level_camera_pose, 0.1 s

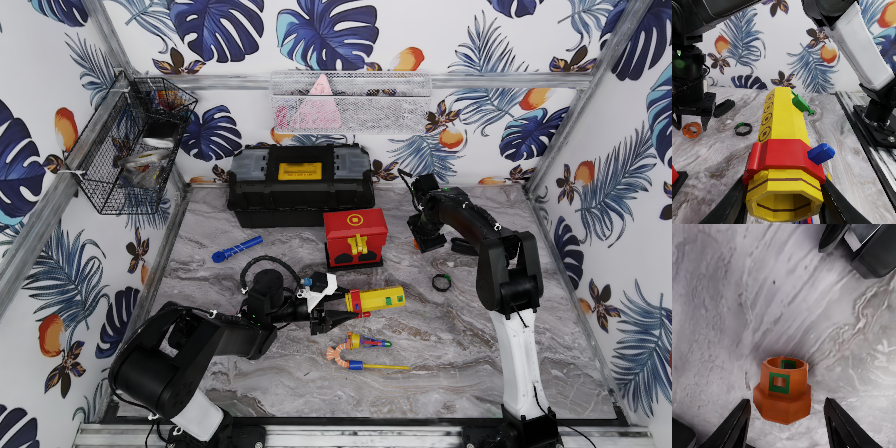R 239 861 627, 0 97 25, 35 23 -91, 55. L 28 733 368, 99 9 12, 12 -3 -99, 48. Camera 900, 0 78 63, 100 0 0
R560715407500597525535523409055 L507683342599509512512497401048

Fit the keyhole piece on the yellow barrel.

R560717408500597525536523410055 L507683342599509512512497401038
